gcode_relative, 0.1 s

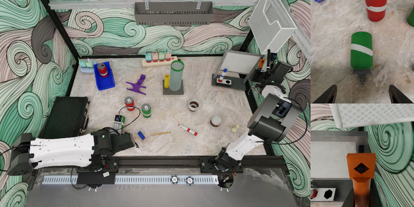R 447 -538 187, 86 -20 -47, -21 -98 2, 18. L 142 214 77, 65 9 -75, -12 -97 -21, 76. Camera -157 2 876, 51 2 -86, 0 -100 -2

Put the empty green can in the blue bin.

T1 G91 G1 X2.7 Y0.6 Z-1.3 A-0.6 B-3.2 C0.2 S13.3
T2 G91 G1 X0.0 Y0.0 Z0.0 A0.0 B0.0 C0.0 S76.8
